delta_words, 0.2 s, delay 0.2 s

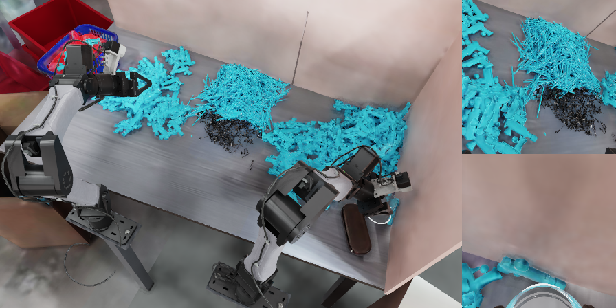R 429 906 452, 80 60 -6, -6 -2 -100, 54. L -273 762 768, 61 53 58, 79 -43 -44, 91. Camera 1001, 0 83 56, 100 0 0

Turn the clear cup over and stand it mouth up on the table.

R left 2 up 8 near 2 tipaway 0 close 1 L open 1
